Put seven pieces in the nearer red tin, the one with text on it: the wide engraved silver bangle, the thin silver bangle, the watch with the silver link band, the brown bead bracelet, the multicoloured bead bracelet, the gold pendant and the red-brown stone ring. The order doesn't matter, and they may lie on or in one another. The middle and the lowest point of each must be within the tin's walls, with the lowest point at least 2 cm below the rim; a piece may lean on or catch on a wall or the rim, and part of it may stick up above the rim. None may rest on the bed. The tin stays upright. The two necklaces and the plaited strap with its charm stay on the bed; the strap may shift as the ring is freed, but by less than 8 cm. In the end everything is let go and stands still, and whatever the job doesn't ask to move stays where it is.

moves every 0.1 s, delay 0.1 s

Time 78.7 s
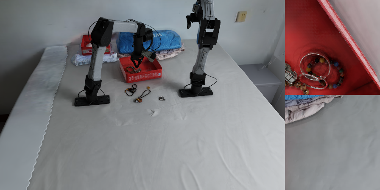C538 R581640599492589546599503512092 L493691565500600498467499406055

L515490476502528497500
L515490476502528497500
L515490476502529497500
L515490476502529497495
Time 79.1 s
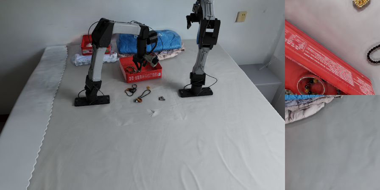C538 R581640599492589546599503512092 L499691557500600499441499419051

L515490476502529497495
L519493478502528498495
L523496480501528498500
L522497483501528498495
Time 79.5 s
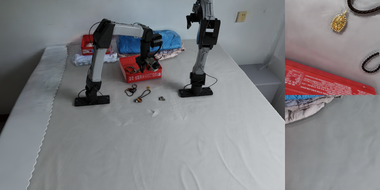C538 R581640599492589546599503512092 L504691548500600499421499439045

L521498485501528498500
L514503489501522499500
L510506492500516499500
L505508495500511500500
